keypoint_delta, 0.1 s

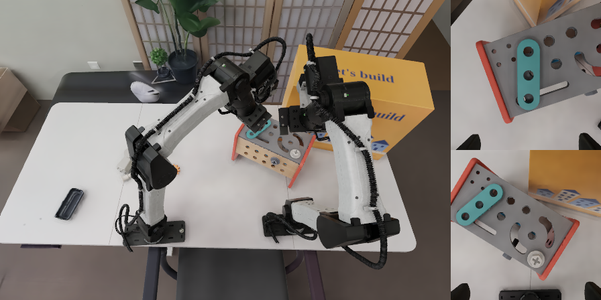R 201 562 408, -1 91 42, 100 -1 5, 94. L 74 606 464, 28 93 25, 67 0 -74, 79. Camera 862, -1 86 51, 100 1 0

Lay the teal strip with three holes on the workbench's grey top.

done
